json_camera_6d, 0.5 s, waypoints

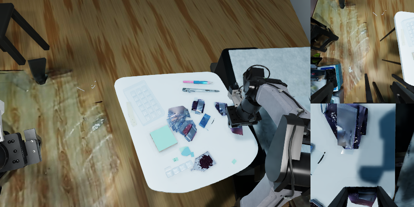R 295 73 830, 0 47 88, 99 -13 7, 44. L -308 95 504, -12 -2 99, 97 -21 11, 92. Camera 816, 0 -45 -89
{"right": {"position": [0.295, 0.073, 0.830], "rotation": [-0.142, -0.876, 0.462, 0.990, -0.125, 0.066], "gripper": 0.044}, "left": {"position": [-0.308, 0.095, 0.504], "rotation": [-0.204, -0.978, -0.046, 0.972, -0.208, 0.109], "gripper": 0.092}}

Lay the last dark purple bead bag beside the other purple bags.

{"right": {"position": [0.296, 0.076, 0.860], "rotation": [-0.125, -0.882, 0.455, 0.992, -0.112, 0.056], "gripper": 0.041}, "left": {"position": [-0.308, 0.095, 0.504], "rotation": [-0.205, -0.978, -0.046, 0.972, -0.208, 0.108], "gripper": 0.092}}
